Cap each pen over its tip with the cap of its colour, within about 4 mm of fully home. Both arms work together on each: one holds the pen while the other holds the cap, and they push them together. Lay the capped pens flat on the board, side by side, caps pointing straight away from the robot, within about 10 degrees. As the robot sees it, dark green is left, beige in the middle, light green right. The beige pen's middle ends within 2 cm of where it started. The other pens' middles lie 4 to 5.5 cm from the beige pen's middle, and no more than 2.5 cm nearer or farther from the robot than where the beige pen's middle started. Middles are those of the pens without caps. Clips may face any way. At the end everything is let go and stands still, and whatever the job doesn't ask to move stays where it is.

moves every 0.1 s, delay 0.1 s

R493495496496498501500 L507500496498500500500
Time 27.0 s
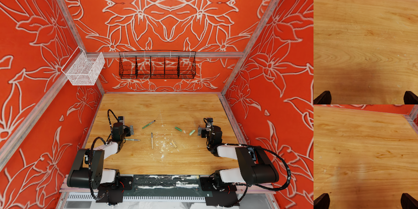C549 R587701370509543590599489496093 L441704374496560580599493511093

R486489492492496501500 L514499493495500500500
R468489483481492502488 L531500483489500501488
R451490477472488502488 L545499477484499501488
R438503464460484500483 L556499472480498501483
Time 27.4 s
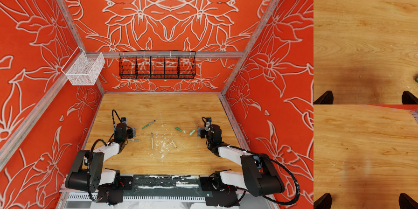C549 R578696368500552585599490506082 L452706369500568573600494506082

R435518450449483497489 L558502467476495502489
R436527439443483492483 L556508460472492504483
R438529434441482488488 L554514456469491506488
R446526434445483485485 L546515456470490507485
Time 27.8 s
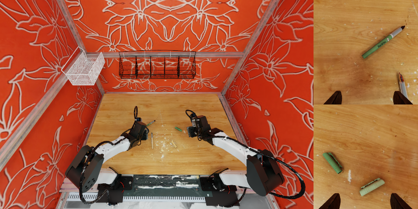C549 R553697360487584552594495532060 L478705359504583555600495501061

R453521435450484483491 L540512458472490507490
R470513446461489485492 L525508466479490506492
R482506455470492487500 L515505473483492505500
R499500468480497491500 L502504481489493504500
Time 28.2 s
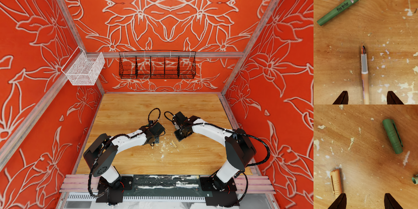C549 R535703348493599514586499550048 L492708349499593536600499506049

R505497478487500494500 L497503488493495504500
R508497484492501496500 L495501493495496503500
R506498488494501497500 L496500496497498503500
R504498491495501498500 L497500497498499503500
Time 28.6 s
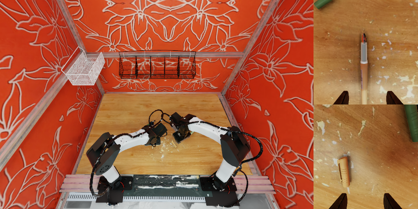C549 R536703345496600507586500551048 L491709347496595532600501510049

R504498492495501498500 L498499498498499502500
R502498494496501498500 L498499499
R501498497
R501500498
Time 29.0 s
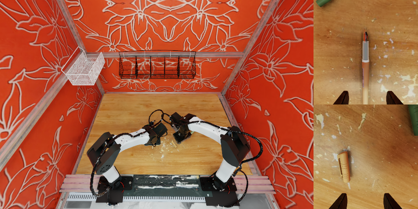C549 R536702344498600504587500550048 L491709347494595530599502511049

R501501498
hold
hold
hold
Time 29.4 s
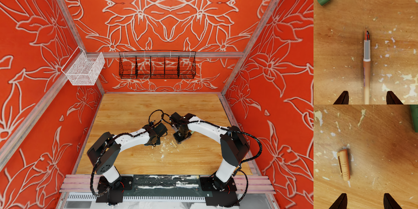C549 R537703343498600502587500550048 L491709347494595530599503511049

hold
L500503500
L500505500
L499513500
L499520499501500500500
L498524499
L497526498
L499519500
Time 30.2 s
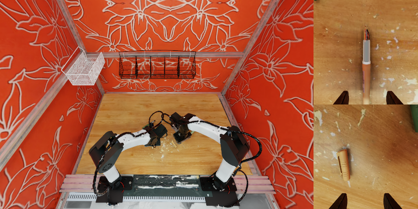C549 R537703343498600502587500550048 L491714347493595530599504511049

L500513501
L499508500
L498506499
L496506498
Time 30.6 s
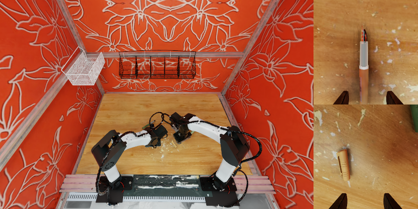C549 R537703343498600502587500550048 L492716348495595531599502511049

L495506497
L495506497
L495505497
L497503499
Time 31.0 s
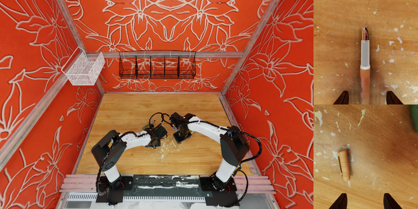C549 R537703343498600502587500550048 L491717347494595530599503511049

hold
hold
hold
L499500500501500500460
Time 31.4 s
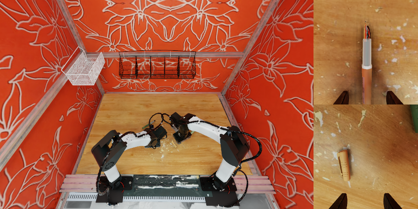C549 R537703343498600503587500550048 L491717347494595530599503511049

L499500500501500501460
L500500499500500500472
L501500499500500500491
L501500499500501500492
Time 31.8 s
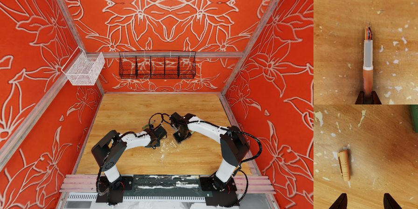C549 R537703343498600503587500550048 L490717347493595531599504511010

L501500499500501500492
L501500499500500500492
R499501500 L502498499
R498501500 L502496500
R494502500 L501488501
R490503501 L501481502
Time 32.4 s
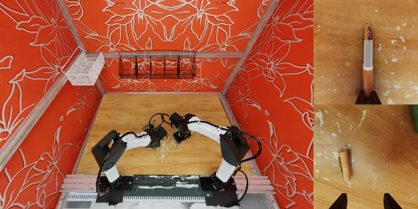C549 R536703343499600502586500550048 L491717347493595532599504510010

R487503502 L502470501499501498492
R485503503 L504460501501503496492
R485502503 L506454491501512490492
R484502502 L507455480500520486492
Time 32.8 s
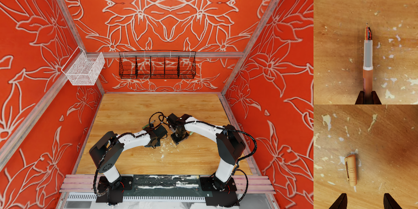C549 R532705343499600502586500551048 L491710346496595532600501508010

R485502502 L508466465497531481492
R486502502 L507480453494540479492
R490501502 L510493450492543478492
R493500502 L515496454491544476492
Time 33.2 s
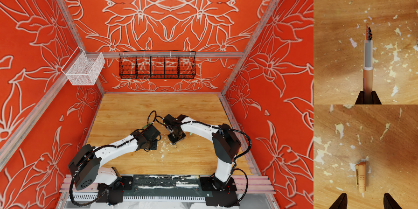C549 R528706343499600502586500551048 L491703333523594524596482479010

R496499502 L518499466493536479492
R498499502 L518501475495529482492
R498499502 L517503486499520486492
R499499502 L514505495501513489492
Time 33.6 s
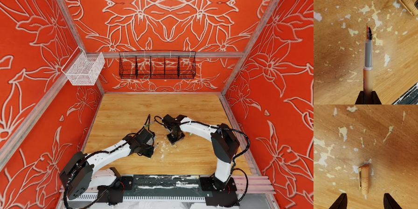C549 R527706343499600502586500550048 L493707323540592506583467456010

R499499502 L512501501502508492492
R499499502 L510497505502505493492
L509493506503503494492
L508492505503502494492
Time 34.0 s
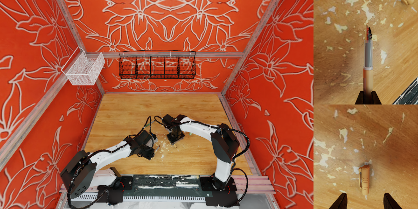C549 R526706343498600503587500550048 L494709322543590504580464452010

L506493504502502495492
L506493503501502496492
L505494503501502496492
L504494502501501497492
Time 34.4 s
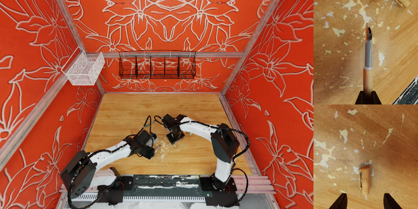C549 R526706343498600503587500550048 L495708322545589504579462451010

L504495502
L503496502
L502497502
L501497502
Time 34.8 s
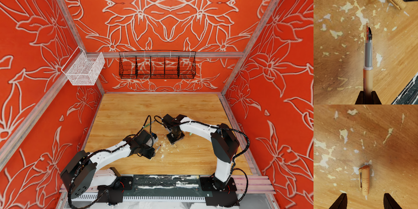C549 R526706343498600503587500550048 L496708323547588504578461451009

L501497502
L501497501
L501498501
L501498501
hold
L501499501
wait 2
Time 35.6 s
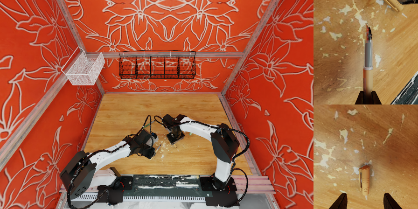C549 R526706343498600503587500550048 L496707323547588504578461450009

hold
R500503499
R501506498
R501514498
R502521497500500501500
R503527496
R502527496
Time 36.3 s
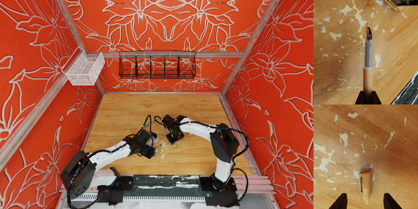C549 R526710343498600503587500550048 L496707323547588504578461450009

R500520499
R499514499
R501509498
R502507497
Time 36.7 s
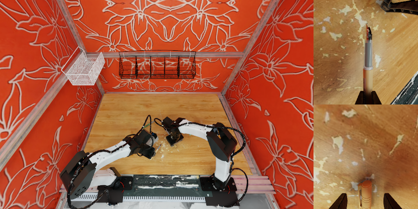C549 R525713344497600504587501550048 L496707323547588504578461451009

R504507495
R504506495
R505506494
R505506494
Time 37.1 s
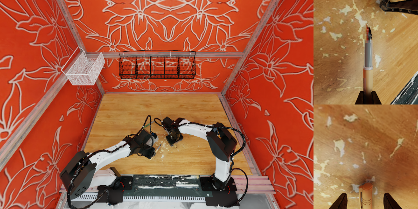C549 R525714344496600505587501550048 L496707323547588504578461451009

R504505495
R501503497
R500501499
hold
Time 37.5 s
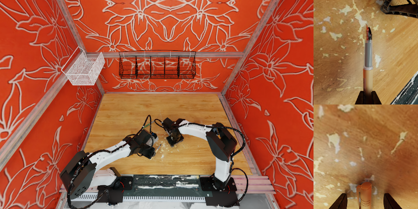C549 R526715343497600503587501550048 L496707323547588504578461451009

hold
hold
hold
R500500500500500500460
R500500500500500500460
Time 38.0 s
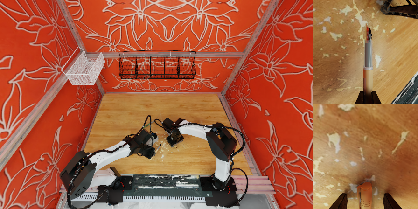C549 R526715343497600503587501550027 L496707323547588504578461451009

R500500500500500500473
R500500500500500500485
R500500500500500500485
R500500500500500500485
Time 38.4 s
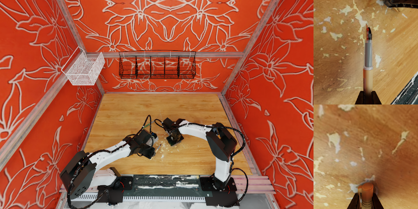C549 R526715343497600503587501550016 L496707323547588505578461451009

R499497500 L500500500
R499495501
R499488502 L500499500
R498482502 L500498500
R494475504498506503490 L500498500
R491471506497512507490
R487471509495526514490 L499499499
R485473511494537519490 L499500498
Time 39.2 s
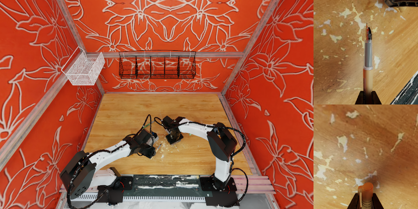C549 R524711344493600500590506542016 L496706323547588505578461451009

R481471514495547526490 L498500498
R474468517499553531490 L498500498
R471469518503556534490 L498500498
R467471522507557535490
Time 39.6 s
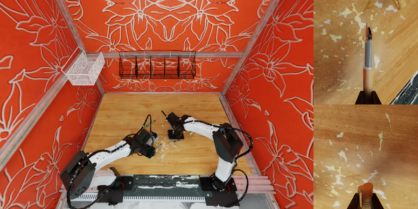C549 R523707347473596504596527495016 L496706323547588505578461451009

R466475522510551532490
R465477523512545529490
R466479518512532523490
R470480514512523518490
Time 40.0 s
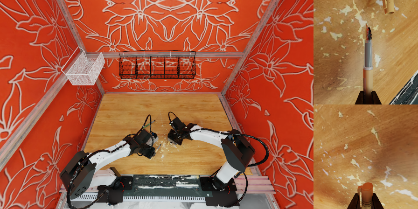C549 R518707347460589523578546457016 L496707323547588504578461451009

R477482514511515513490
R483484512510510510490
R487482513509506508490
R491482513508504506490
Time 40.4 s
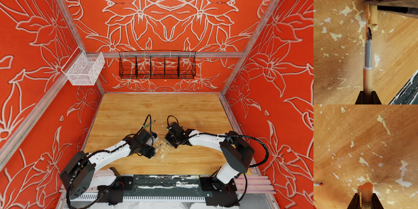C549 R514708347458586530570552451016 L496706323547588504578461451009

R492482512507503506490
R492483511507502505490
R493483510507502505490
R493483510507501504490
